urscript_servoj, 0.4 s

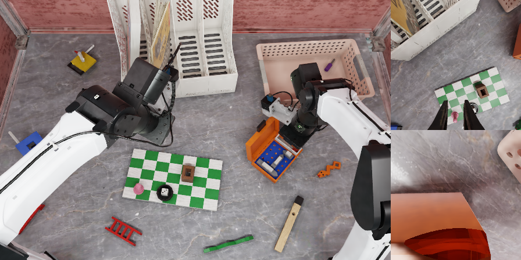R joints 7 112 79 -55 -2 -39, 360 -250 42, 3 3 -100, 73 -68 0, 9. L joints -33 95 87 -56 -3 -5, 334 83 190, 39 -20 -90, -49 -87 -2, 20. Camera 12 -6 847, 42 1 -91, 2 -100 -1
servoj([0.1286, 1.9522, 1.3831, -0.9642, -0.0433, -0.6856]) # right
rq_move(231) # right
servoj([-0.5821, 1.6641, 1.5228, -0.9696, -0.0591, -0.0803]) # left
rq_move(201) # left

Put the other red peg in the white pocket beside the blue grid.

servoj([0.1430, 1.9038, 1.3866, -0.9655, -0.0909, -0.6875]) # right
rq_move(255) # right
rq_move(195) # left
